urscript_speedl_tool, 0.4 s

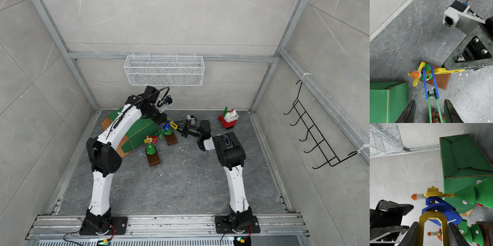R -42 731 607, -95 -7 32, -10 99 -10, 35. L -104 670 594, 37 85 38, 69 2 -72, 37. Camera 876, 2 76 65, 100 -2 0

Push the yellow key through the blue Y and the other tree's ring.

speedl(in_tool([0.000, 0.001, -0.001, 0.00, 0.00, 0.00]), a=5) # right
rq_move(255) # right
speedl(in_tool([0.002, 0.000, 0.001, 0.00, -0.01, 0.00]), a=5) # left
rq_move(158) # left
